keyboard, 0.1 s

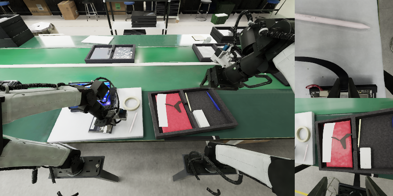R 240 325 316, -25 90 36, 97 23 8, 59. L -170 542 268, 36 93 -2, -8 1 -100, 12. Camera 588, 0 78 62, 100 0 0

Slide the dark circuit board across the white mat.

L> x12
